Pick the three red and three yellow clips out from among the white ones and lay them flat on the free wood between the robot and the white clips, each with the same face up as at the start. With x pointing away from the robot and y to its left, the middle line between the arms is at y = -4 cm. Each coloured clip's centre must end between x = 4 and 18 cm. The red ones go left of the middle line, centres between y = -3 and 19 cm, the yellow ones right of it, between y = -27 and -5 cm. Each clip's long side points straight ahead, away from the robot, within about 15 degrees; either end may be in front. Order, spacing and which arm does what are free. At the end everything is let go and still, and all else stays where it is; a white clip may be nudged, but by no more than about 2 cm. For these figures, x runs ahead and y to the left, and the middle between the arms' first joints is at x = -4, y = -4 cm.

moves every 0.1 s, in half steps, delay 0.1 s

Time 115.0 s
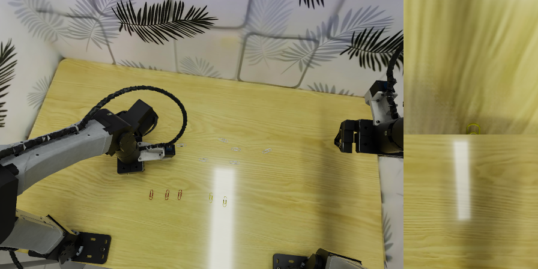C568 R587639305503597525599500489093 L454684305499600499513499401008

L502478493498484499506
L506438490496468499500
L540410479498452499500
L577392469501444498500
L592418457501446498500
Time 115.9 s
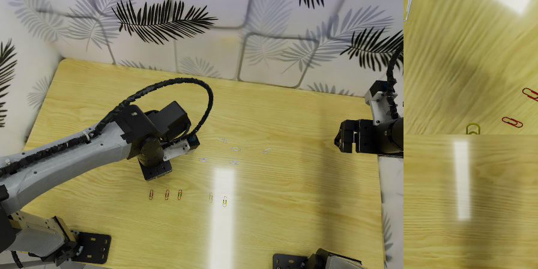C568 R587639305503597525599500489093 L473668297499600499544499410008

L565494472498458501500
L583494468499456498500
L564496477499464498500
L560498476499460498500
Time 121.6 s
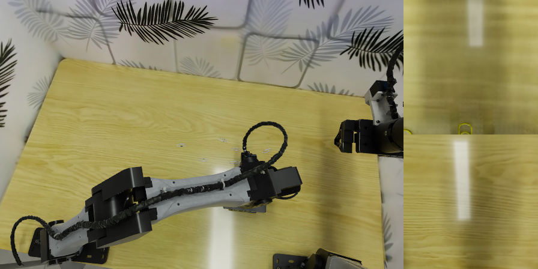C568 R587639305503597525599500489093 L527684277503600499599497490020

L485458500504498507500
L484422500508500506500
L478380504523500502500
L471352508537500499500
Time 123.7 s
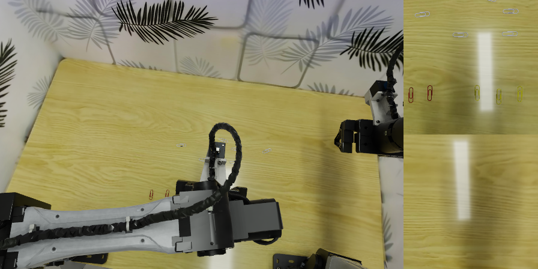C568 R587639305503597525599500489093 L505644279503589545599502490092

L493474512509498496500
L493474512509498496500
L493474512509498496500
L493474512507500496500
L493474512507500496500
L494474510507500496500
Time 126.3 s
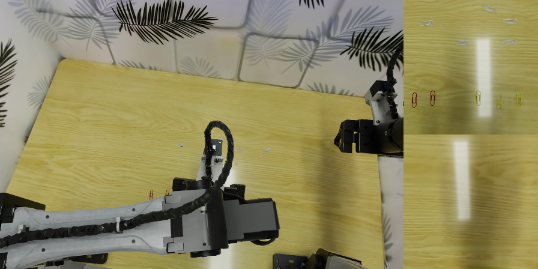C568 R587639305503597525599500489093 L504641280505587549600500490092

hold
hold
hold
hold
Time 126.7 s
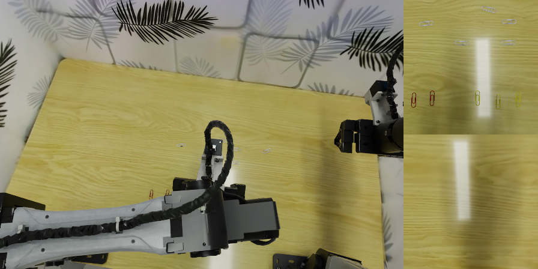C568 R587639305503597525599500489093 L505640280505587549600500490092

done
